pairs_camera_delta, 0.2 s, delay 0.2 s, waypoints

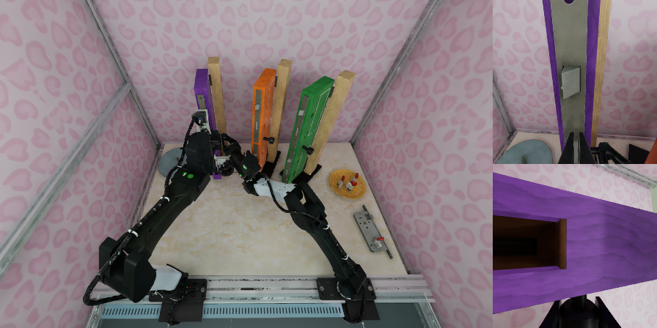R -96 -114 877, -52 -83 18, 3 -23 -97, 30. L -141 -132 718, -10 -77 63, 100 -7 7, 4. Camera 883, 0 -63 -78

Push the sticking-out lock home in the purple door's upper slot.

R: rotation rx=+0.3 ry=-0.2 rz=+0.3 grip=-30 | L: position x=-2 y=-9 z=+8 rotation rx=-0.2 ry=+0.7 rz=+0.3 grip=-1
